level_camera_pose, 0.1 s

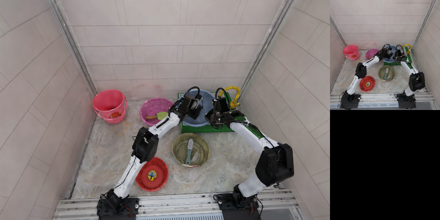R 275 730 549, -9 81 57, -67 -48 57, 12. L 215 748 636, 61 54 58, -72 6 69, 32. Camera 909, 0 76 65, 100 -1 0
R569683387491581557433452557012 L554687409561554558428506569032

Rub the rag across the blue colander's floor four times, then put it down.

R568681384489578561433448553000 L553686419556540572424490564000
